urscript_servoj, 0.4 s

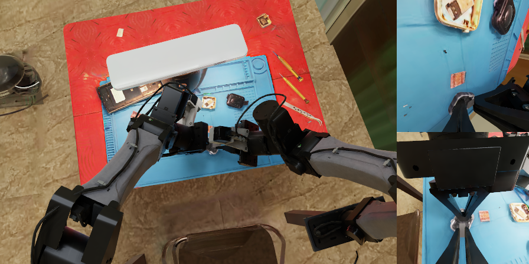R joints 30 94 33 13 -28 -29, 267 -57 26, 27 71 -65, 94 -35 1, 10. L joints -38 119 76 -30 35 -29, 281 -27 14, -17 -59 -79, -20 -77 61, 0. Camera 140 37 817, 22 -6 -97, -27 -96 0
servoj([0.5226, 1.6355, 0.5770, 0.2301, -0.4942, -0.5077]) # right
rq_move(228) # right
servoj([-0.6622, 2.0725, 1.3328, -0.5278, 0.6069, -0.4990]) # left
rq_move(255) # left

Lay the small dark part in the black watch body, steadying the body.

servoj([0.5198, 1.6326, 0.5742, 0.2287, -0.4962, -0.5100]) # right
rq_move(186) # right
